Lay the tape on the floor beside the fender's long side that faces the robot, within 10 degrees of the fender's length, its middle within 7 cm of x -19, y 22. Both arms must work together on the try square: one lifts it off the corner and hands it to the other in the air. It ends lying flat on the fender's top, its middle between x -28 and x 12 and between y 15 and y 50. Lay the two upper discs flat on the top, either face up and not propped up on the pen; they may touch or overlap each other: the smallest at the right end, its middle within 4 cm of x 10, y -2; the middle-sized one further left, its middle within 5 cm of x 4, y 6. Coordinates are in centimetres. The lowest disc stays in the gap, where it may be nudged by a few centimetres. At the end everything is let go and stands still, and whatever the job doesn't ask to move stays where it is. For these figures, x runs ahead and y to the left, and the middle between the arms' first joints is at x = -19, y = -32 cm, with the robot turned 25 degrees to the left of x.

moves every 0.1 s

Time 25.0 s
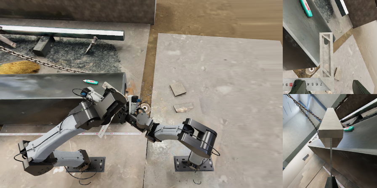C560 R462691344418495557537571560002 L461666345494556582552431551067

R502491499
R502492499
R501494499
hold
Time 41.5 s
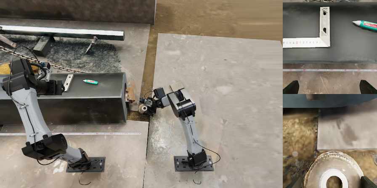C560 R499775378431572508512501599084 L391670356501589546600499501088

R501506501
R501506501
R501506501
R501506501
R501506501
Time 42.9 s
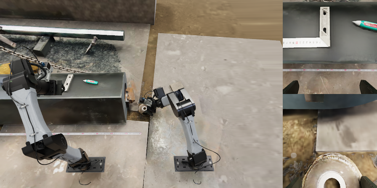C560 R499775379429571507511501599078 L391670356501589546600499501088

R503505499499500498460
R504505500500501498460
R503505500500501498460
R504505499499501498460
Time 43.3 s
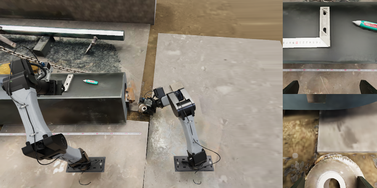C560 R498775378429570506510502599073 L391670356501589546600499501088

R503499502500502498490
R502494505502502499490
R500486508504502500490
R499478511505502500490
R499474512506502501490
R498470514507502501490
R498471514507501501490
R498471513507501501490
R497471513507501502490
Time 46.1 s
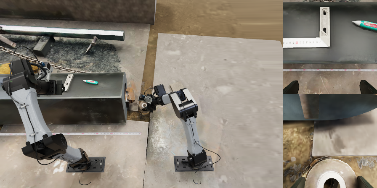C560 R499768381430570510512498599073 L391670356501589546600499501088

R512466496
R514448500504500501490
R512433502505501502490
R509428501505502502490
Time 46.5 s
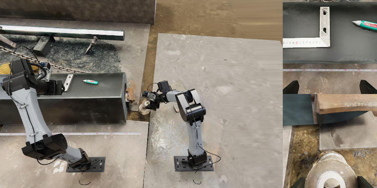C560 R504753380430571511515500599073 L391670356501589546600499501088

R503428499503504502490
R498429498501506502490
R495430500499508502490
R492427505499510502490
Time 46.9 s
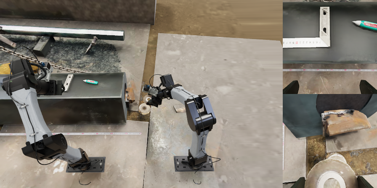C560 R506731376430571512521505598073 L391670356501589546600499501088

R490421510501511502490
R488419509502511502490
R486420507502511502490
R485422506501511501490
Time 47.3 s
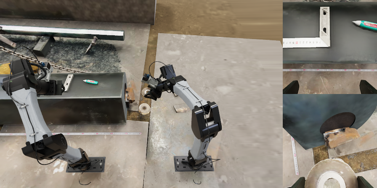C560 R504708377430570516531509595073 L391670356501589546600499501088

R476426505500512501490
R468429505501513501490
R461446505501512501490
R459463506500511501490
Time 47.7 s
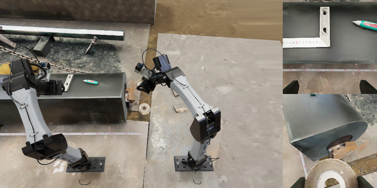C560 R494686376430568522539510591073 L391670356501589546600499501088

R459480507498511499490
R471496509497509498490
R469505510498508498490
R465506510499507498490
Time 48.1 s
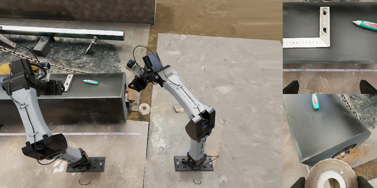C560 R484682375431568524545513588073 L391670356501589546600499501088

R455504509500507498490
R464503508501506498490
R465505508501506499490
R463505510501507499490
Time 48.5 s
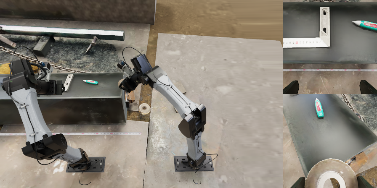C560 R472683375432569525547515587073 L391670356501589546600499501088

R458505510501506499490
R457516509499506497490
R462525509498506496490
R474533512498505495490
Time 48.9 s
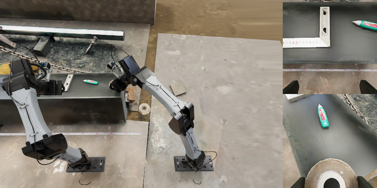C560 R460687375434570525550517585073 L391670356501589546600499501088

R483536512497504494490
R490530511498503494490
R491523510500503495490
R492517508501502497490
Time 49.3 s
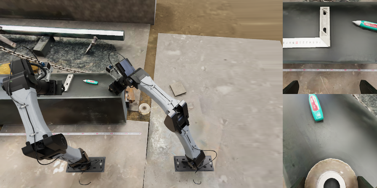C560 R458696377438575522552519583073 L391670356501589546600499501088

R492515507502502497490
R492512506502501498490
R493511506502501498490
R493511506502501498490
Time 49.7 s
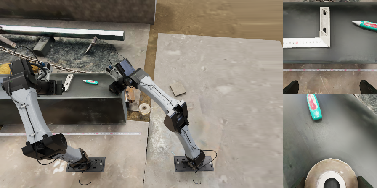C560 R458697377438575522553519583073 L391670356501589546600499501088

R493510506502501498490
R493510506503501498521
R493510506503501498521
R494508504502501498517
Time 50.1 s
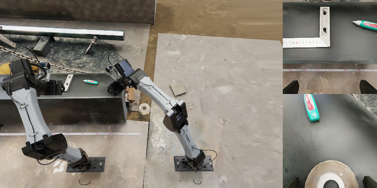C560 R457698378439575524553517583091 L391670356501589546600499501088

R496505502
R497505501
R499504499
R501495498501500500500
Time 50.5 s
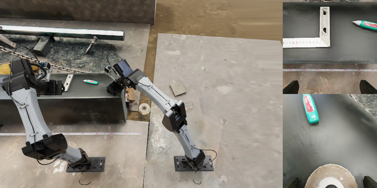C560 R456699379439575525554515583092 L391670356501589546600499501088

R503486496502500502500
R505471494504500504500
R508456491506499506500
R521446490508498507500
R533437489509497508500
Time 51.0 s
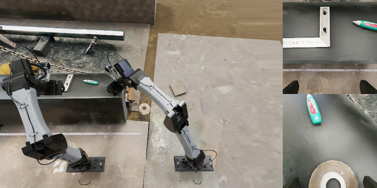C560 R457696378439574526554515583092 L391670356501589546600499501088

R542446492508496507500
R549461497507495506500
R550478500505494504500
R548488498504493502500
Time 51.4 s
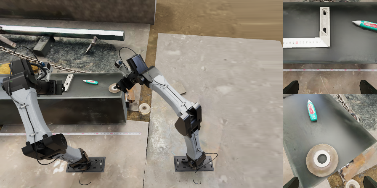C560 R472686378436571529552513584092 L391670356501589546600499501088

R546488495504492502500
R546484493505491503500
R534480493505492504500
R533484493506491504500
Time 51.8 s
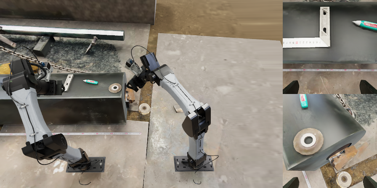C560 R485687380435571527549512586092 L391670356501589546600499501088

R535493492505490503500
R542500493505490503500
R532494494505492504500
R524499494507491504500
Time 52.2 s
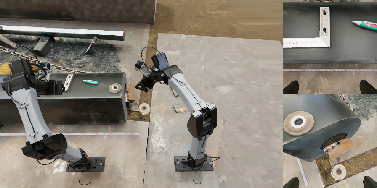C560 R496691381434571525545511589092 L391670356501589546600499501088

R520506494508490504500
R523516494507489503500
R520509495506492503500
R513511495507492503500
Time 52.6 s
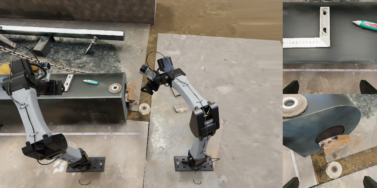C560 R502699382433571523540509591092 L391670356501589546600499501088

R506516496508491504500
R506525496507491503500
R507516495505493503500
R504520496504493502500
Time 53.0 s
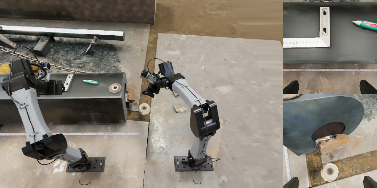C560 R502707383430568523533502594092 L391670356501589546600499501088

R501528498504493503500
R501540499503493502500
R503535496500494501500
R503535496500494501500
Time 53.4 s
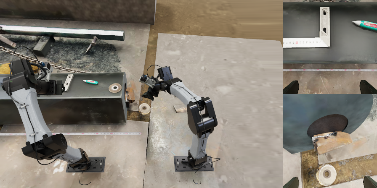C560 R501718384429567523529498596092 L391670356501589546600499501088

R501533499503494502500
R501540499503493502500
R503533495500494501500
R503533495500494501500
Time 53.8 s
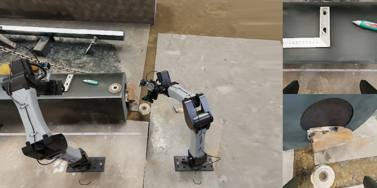C560 R500730386428566522524495597092 L391670356501589546600499501088

R501532499503494502500
R501540499503493502500
R503534494500494501500
R503533494500494501500
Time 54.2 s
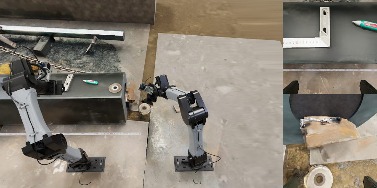C560 R499742387427566521520491598092 L391670356501589546600499501088

R501531498503494502500
R501538499503494502500
R503531494500495502500
R503531490498495501500
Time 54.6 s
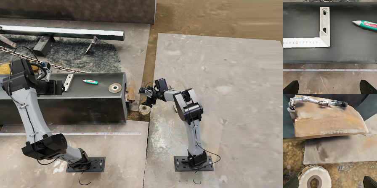C560 R498753388427565520516488598092 L391670356501589546600499501088

R501529490498495501500
R501530490497496501500
R500528489496496501500
R500519490496497501500
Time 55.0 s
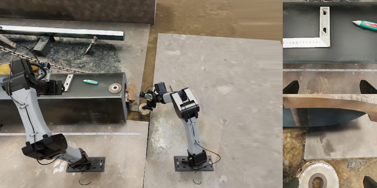C560 R499764386428568516515493599092 L391670356501589546600499501088

R499512492497497502500
R498508494498498502500
R497505495499498503500
R496503496499498503500
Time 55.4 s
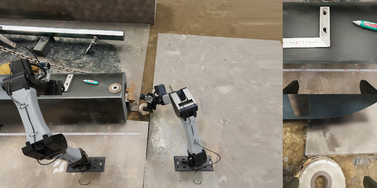C560 R499769384429569514515495599092 L391670356501589546600499501088

R496503495499498502500
R496503495498498502500
R496503495498498502500
R496502497499498502500
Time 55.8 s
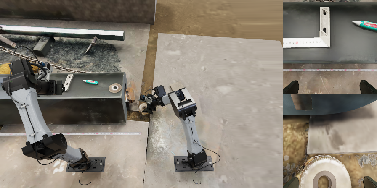C560 R499772383429570512514497599092 L391670356501589546600499501088

R496499498499498503500
R496495499500498503500
R496493500500498503500
R496493500500498503500
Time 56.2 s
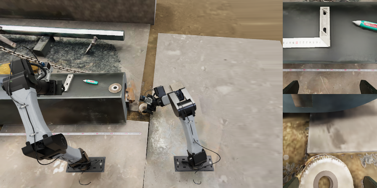C560 R499773383430570511514498599092 L391670356501589546600499501088

R496493500501498503500
R497494499500498503500
R497494499500499503500
R498495499
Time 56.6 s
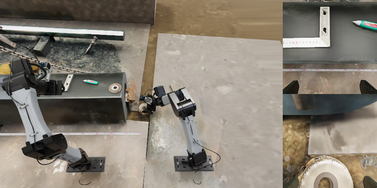C560 R498773382429569511513498599092 L391670356501589546600499501088

R499496500
R499497500
R500497501
R500498500
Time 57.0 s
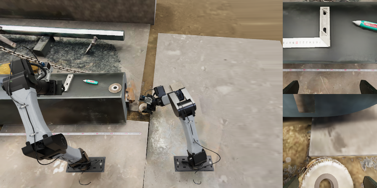C560 R498772382428568510513498599092 L391670356501589546600499501088

hold
hold
hold
hold
hold
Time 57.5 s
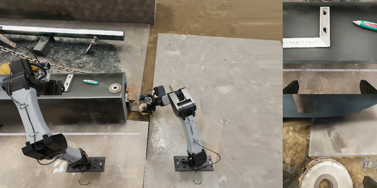C560 R498772382427568511513498599092 L391670356501589546600499501088

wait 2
R500498501
R500497501
R500497501
R502501499500500499500
R503504497499500499500
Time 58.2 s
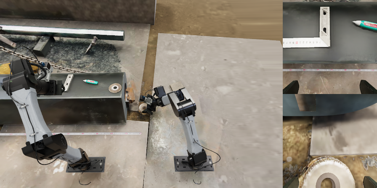C560 R498773382428568510513499599092 L391670356501589546600499501088

R503503497
R503505497
R503507497499500499500
R502508498
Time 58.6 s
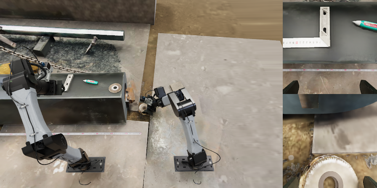C560 R499773381428569509513500599092 L391670356501589546600499501088

R503510497498500499500
R503512496497500498500
R503514495497500498500
R503513496497500498500
R503513496497500498500
R503513496497500498500
R503513496497500499500
R503513496497500499500
R503512496
R503510497
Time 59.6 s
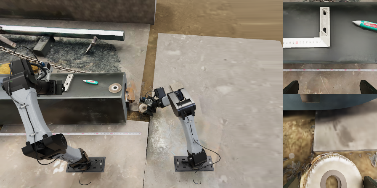C560 R499776379428569508513502599092 L391670356501589546600499501088

R502505500
R500502502
R500500502
R500500502
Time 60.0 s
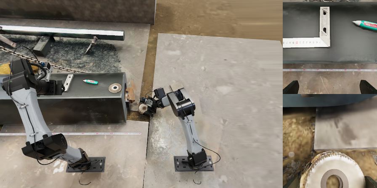C560 R499777379429570507513503599092 L391670356501589546600499501088

hold
hold
R499499501501499500460
R499499500501499500460
R500499501501500500460
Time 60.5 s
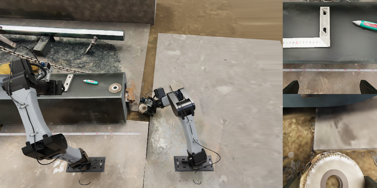C560 R499777379429570507513503599090 L391670356501589546600499501088

R500499501501500500460
R500500500500500500460
R499494503502500500490
R498489505503500501490
R497481509505500501490
R496473512507500502490
R496469514508500502490
R495465516508500503490
R495466515508500503490
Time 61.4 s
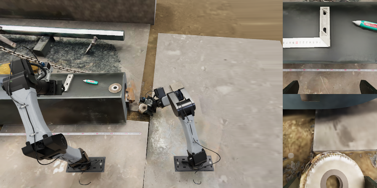C560 R499775380428569508512501599090 L391670356501589546600499501088

R495469513507500502490
R495472512506500502490
R496472512506500502490
R496472513507500502490
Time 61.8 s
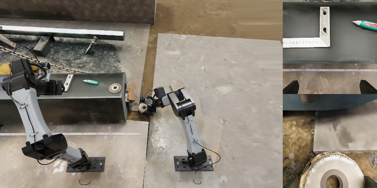C560 R499775380428569508512501599090 L391670356501589546600499501088

R495472513507500503490
R496476512506500502490
R497483508504500502490
R498494503
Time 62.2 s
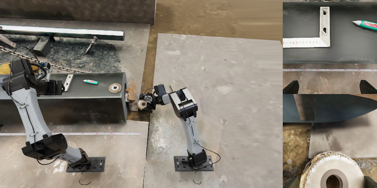C560 R498768383427568512512495599090 L391670356501589546600499501088

hold
R500502498
R500503498
R500503498
R500502498
R501503498
R500503498
R500503498
R500503498
R501503498
R501508496498500500490
R502513494497500499490
R503517492495500499490
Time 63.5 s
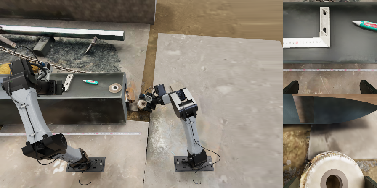C560 R497767384427567513512494599090 L391670356501589546600499501088

R504521490494500498490
R504524489494500498490
R503521490495500498490
R503520490495500498490
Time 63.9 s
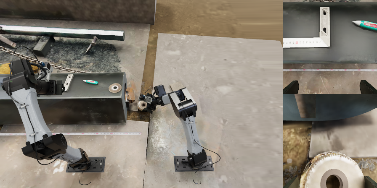C560 R498770383427567511512496599090 L391670356501589546600499501088

R504520490495500498490
R504520490495500498490
R504521490495500498490
R504521490495500498490
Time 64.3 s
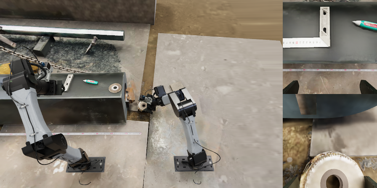C560 R498771382427568510512498599090 L391670356501589546600499501088

R504519491495500498490
R504517491496500498490
R503514493496500499490
R503514493496500499490
R503514492496500499490
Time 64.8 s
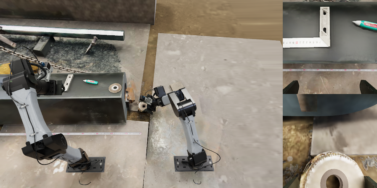C560 R498773381428568510512499599090 L391670356501589546600499501088

R502514492496500498490
R502511494497500499490
R502508496
R502507496
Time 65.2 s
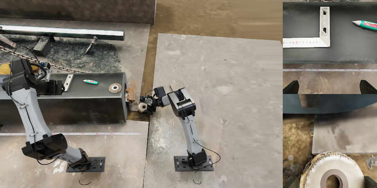C560 R498774381427568508512500599090 L391670356501589546600499501088

R502507496
R503507497
R503507497
R503506497
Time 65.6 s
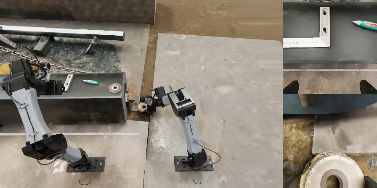C560 R498774381427568508512501599090 L391670356501589546600499501088

R503506498
R503506498
R503506498
R503505498
R503505498
R502505498
R502505498
R502504498
R502504498
R502504499
R502503499
R502503499
R501502499
R501502499
R501502499
R501501499
R501501499
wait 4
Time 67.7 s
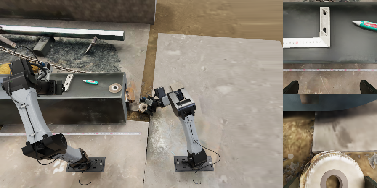C560 R499775380427568508512501599090 L391670356501589546600499501088

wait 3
R502499500
R504499500
R503499500
R500496501
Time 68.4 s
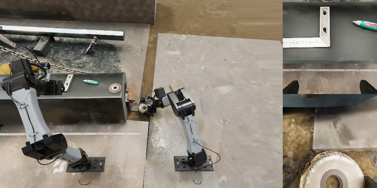C560 R499776380429570508513501599090 L391670356501589546600499501088

R499495501
R499495501
R499495501
R499495501
R499495501
R499496501
R500496501
R500496501
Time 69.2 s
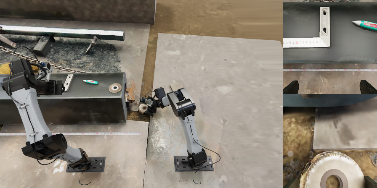C560 R499776380429570508512501599090 L391670356501589546600499501088

R500496501
R500496501
R500496501
R500497502500501501514
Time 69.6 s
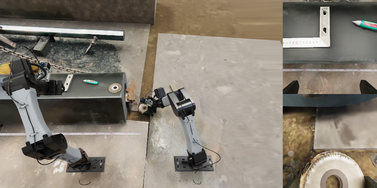C560 R499776379429570508511501599090 L391670356501589546600499501088

R499497502
R500497502
R496495504
R495495504
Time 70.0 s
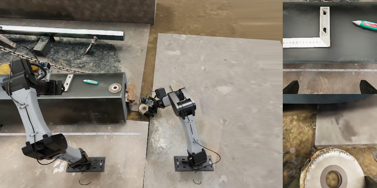C560 R501777379429570507512502599092 L391670356501589546600499501088

R495495504
R496495504
R496495504
R496495504
